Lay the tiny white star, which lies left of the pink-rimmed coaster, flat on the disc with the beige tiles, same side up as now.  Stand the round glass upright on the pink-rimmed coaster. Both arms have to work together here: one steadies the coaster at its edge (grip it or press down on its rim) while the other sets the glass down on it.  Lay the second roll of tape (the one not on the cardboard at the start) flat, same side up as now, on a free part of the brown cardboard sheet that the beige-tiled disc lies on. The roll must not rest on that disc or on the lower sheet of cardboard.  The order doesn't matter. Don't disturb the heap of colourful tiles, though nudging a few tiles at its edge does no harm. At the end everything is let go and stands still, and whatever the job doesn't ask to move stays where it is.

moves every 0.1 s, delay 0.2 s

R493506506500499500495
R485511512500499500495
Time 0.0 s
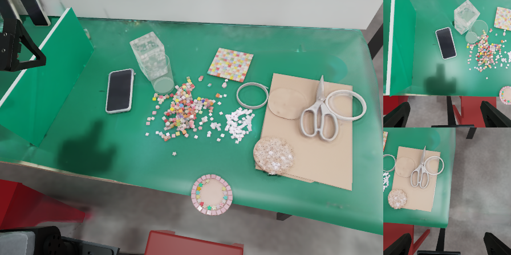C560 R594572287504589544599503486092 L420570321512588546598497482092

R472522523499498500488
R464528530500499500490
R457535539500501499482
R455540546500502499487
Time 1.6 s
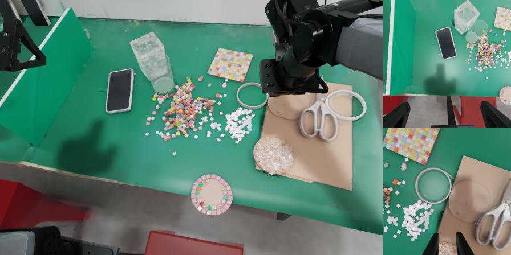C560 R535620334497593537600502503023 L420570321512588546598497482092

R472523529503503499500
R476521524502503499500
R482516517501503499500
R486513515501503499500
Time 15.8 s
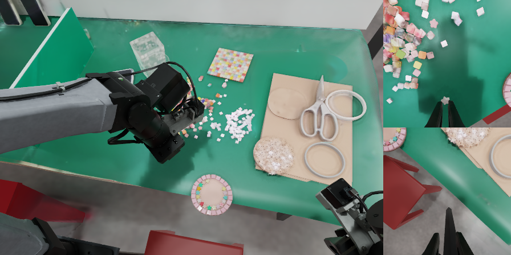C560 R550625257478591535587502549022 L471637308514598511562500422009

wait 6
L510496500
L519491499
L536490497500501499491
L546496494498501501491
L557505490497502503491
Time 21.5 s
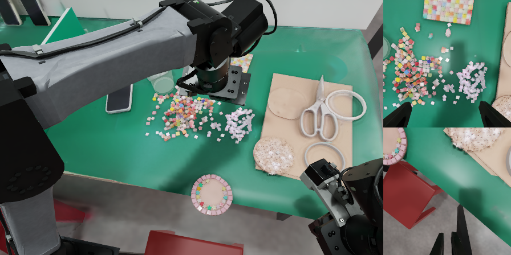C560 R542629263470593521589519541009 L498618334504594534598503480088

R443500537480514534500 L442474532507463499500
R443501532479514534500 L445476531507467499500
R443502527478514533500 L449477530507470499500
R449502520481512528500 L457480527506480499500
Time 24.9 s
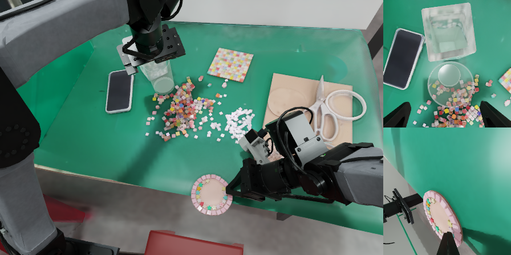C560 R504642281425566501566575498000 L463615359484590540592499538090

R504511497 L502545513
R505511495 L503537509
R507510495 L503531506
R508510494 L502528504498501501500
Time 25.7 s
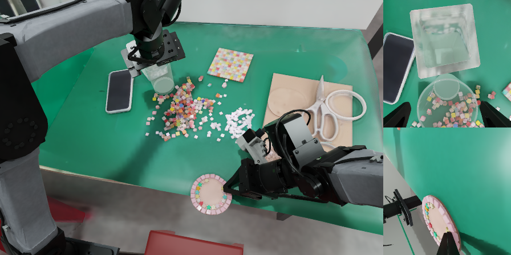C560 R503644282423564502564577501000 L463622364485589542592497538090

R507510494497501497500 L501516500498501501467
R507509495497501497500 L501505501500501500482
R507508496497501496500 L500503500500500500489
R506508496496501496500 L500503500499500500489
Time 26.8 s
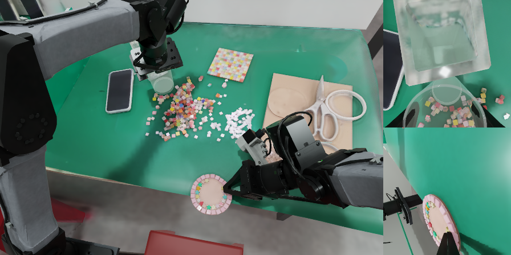C560 R503644282422562502562578504000 L463628364484590540593500537069

R505507496496502496500 L502472499
R505507496496502496500 L502474500503499499490
R505507496496502496500 L502477501503499499490
R505507496496502496500 L502478501503499499490
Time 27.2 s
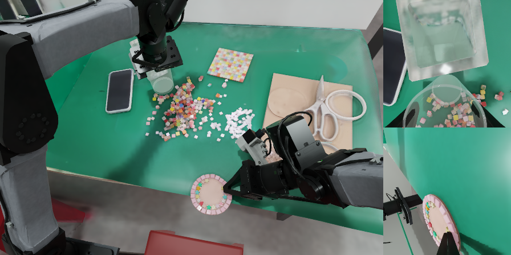C560 R503644282422562502562578504000 L463627363484591538593501537069

R505507496496502496500 L501477501503499499490
R505507495496501496500 L501477501503499499490
R505507496496502496500 L501479502504499499490
R505507495496501496500 L501482502504499499490
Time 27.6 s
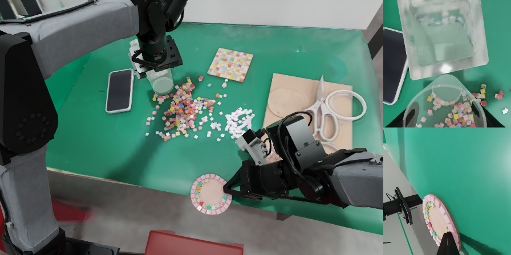C560 R503644282422562502562578504000 L463626363484591537593502537069

R505507496496502496500 L500485501503499499490
R505507496496502496500 L500486501503499499490
R505507496496501496500 L501487502503499499490
R505507496496501496500 L501489502503499499490
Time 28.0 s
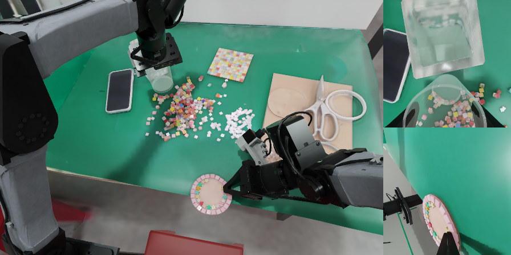C560 R503644282422562502562578504000 L463624363484591537593502537069

R505507496496501496500 L500492501
R505507496497502496500 L500496501
R505507496497502496500
R505507496497502496500
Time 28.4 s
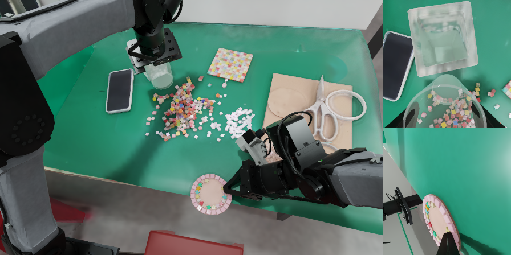C560 R503644282422562502562578504000 L463621363485591539593499538069

R505507496497502496500 L499502500
R505507496496502496500 L499503500
R505507496497502496500 L499503500
R505507496497502496500 L500503499
R505507496497502496500 L499503499
R505507496497502496500 L500503499
R505507496497502496500 L500503499
R505507496497502496500 L500503499
R505507496497502496500 L502500491
R505507496497502496500 L505497483
R505507496497502496500 L511496469499510501490
R505507496497502496500 L514494459500520500490
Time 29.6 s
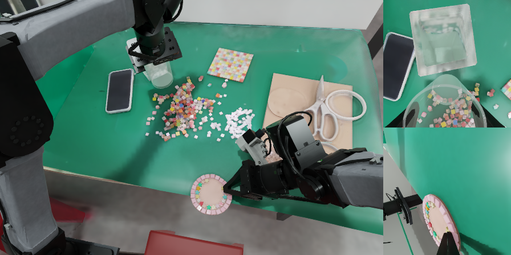C560 R503644282422562502562578504000 L464621363484590540593500538069

R505507496496502496500 L517493455501529499490
R505507496497502496500 L522492460502535497490
R505507496497502496500 L527495464503539496490
R505507496497502496500 L530499464502541496490
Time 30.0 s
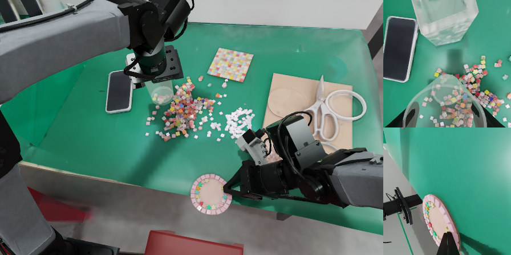C560 R503644282422562502562578504000 L465620347487591539597504522069

R505507496497502496500 L531501461501542496490
R505507496497502496500 L532500461501542495490
R505507496497502496500 L532499460501542495490
R505507496497502496500 L532499459501542495490
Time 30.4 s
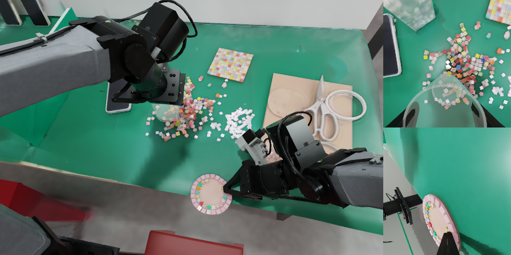C560 R503644282422562502562578504000 L470619333502591540599504486069

R505507496497502496500 L532499457500542495490
R505507496497502496500 L532500456500543495490
R505507496497502496500 L532500455500543494490
R505507496497502496500 L531501453499543494490
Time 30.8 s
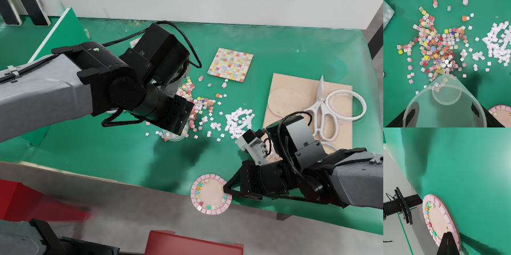C560 R503644282422562502562578504000 L475618319517592536587504450069

R505507496497502496500 L531501452499543494490
R505507496497502496500 L531501452499543494490
R505507496497502496500 L531503451499537495490
R505507496497502496500 L529505450498531495490
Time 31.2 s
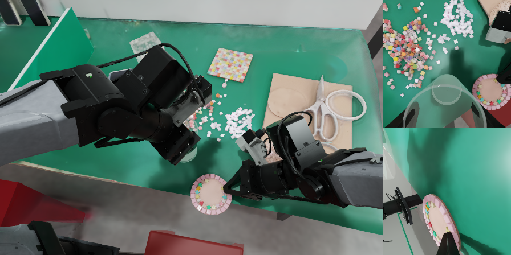C560 R503644282422562502562578504000 L481618305529592527562503422069

R505507496497502496500 L526508455498520495490
R505507496497502496500 L523510460498512494490
R505507496497502496500 L520509471498506494490
R505507496497502496500 L518508479498502493490
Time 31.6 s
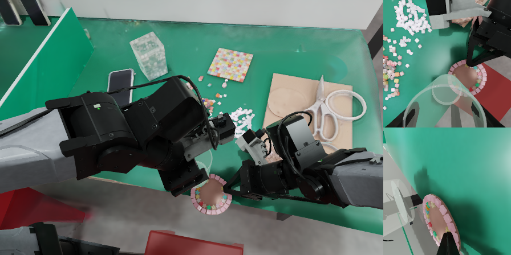C560 R503644282422562502562578504000 L487620290534592517538503408069

R505507496497502496500 L515504491498500493490
R505507496497502496500 L511502497499499494490
R505507496497502496500 L510500499499500494490
R505507496497502496500 L509500499499500495490
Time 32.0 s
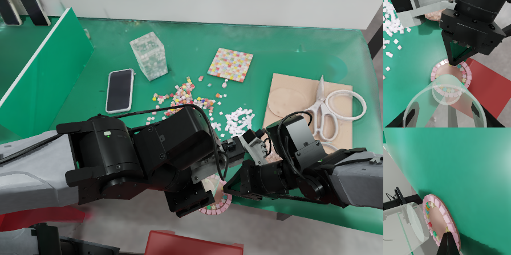C560 R503644282422562502562578504000 L489622284536592515534502406069

R505507496497502496500 L509500499499501495490
R505507496497502496500 L509501498499501495490
R505507496497502496500 L508500498499501495490
R505507496497502496500 L506500498498501496490
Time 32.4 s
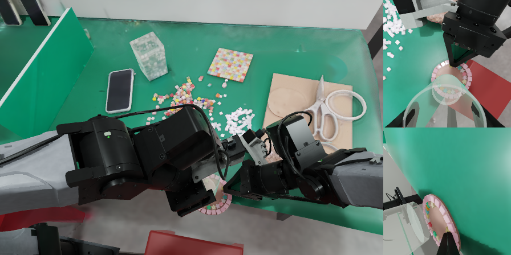C560 R503644282422562502562578504000 L490622284536592515535502406069

R505507496497502496500 L505499498498501497490
R505507496497502496500 L504499498
R505507496497502496500 L502499498
R505507496497502496500 L500500499
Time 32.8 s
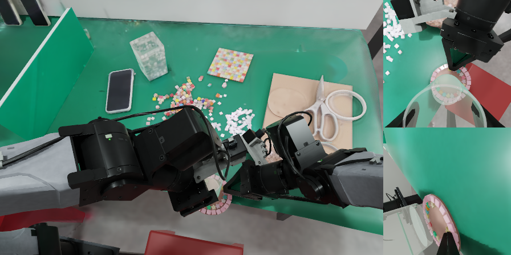C560 R503644282422562502562578504000 L491622284539591515535501406069

R505507496497502496500
R505507496497502496500
R505507496497502496500
R505507496497502496500
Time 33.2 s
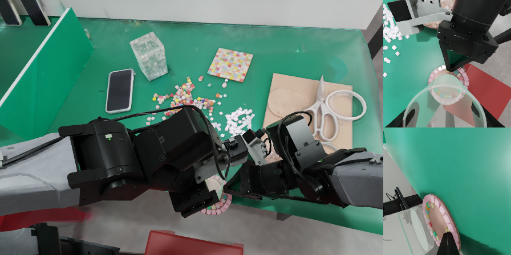C560 R503644282422562502562578504000 L492622283540590514534499406069

R505507496497502496500 L500505501
R505507496497502496500 L502509503
R505507496497502496500 L502512503
R505507496497502496500 L502513503
R505507496497502496500 L502513502
R505507496497502496500 L502513502
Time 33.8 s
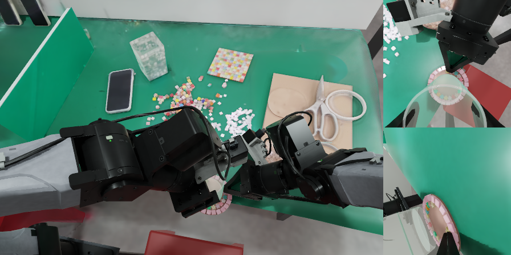C560 R503644282422562502562578504000 L492623283541590514534499406069

R505507496497502496500 L501513502
R505507496497502496500 L501514502
R505507496497502496500 L500514501500500503490
R505507496497502496500 L500513501499500503490
